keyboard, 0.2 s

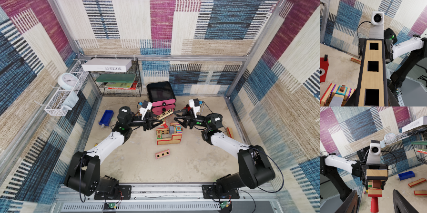R 87 582 404, -97 -20 9, 1 38 93, 53. L 6 609 395, 100 -3 3, 2 -42 -91, 31. Camera 911, 1 78 63, 100 -1 0

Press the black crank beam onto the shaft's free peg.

R> a13 f2 w2 k1 q1 l1 L> a1 f1 x31
